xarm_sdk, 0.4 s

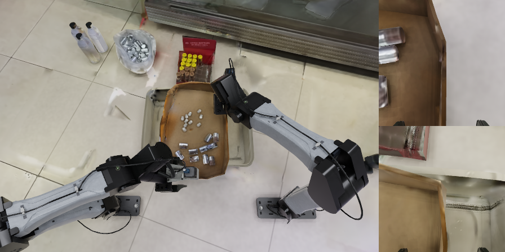R 363 -101 135, 56 4 -82, 6 -100 -1, 56. L 90 48 128, 0 -64 -77, -100 2 -2, 57. Camera -4 3 851, 35 4 -94, 1 -100 -3
right.set_servo_cartesian([363.0, -101.4, 134.7, -179.3, -34.5, 2.8])
right.set_gripper_position(517)
left.set_servo_cartesian([90.4, 47.7, 127.8, -178.8, -39.9, -91.7])
left.set_gripper_position(521)

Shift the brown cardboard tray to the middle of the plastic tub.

right.set_servo_cartesian([362.4, -99.1, 114.5, -180.8, -33.7, 3.7])
right.set_gripper_position(391)
left.set_servo_cartesian([89.3, 47.4, 108.5, -179.0, -38.3, -90.4])
left.set_gripper_position(390)
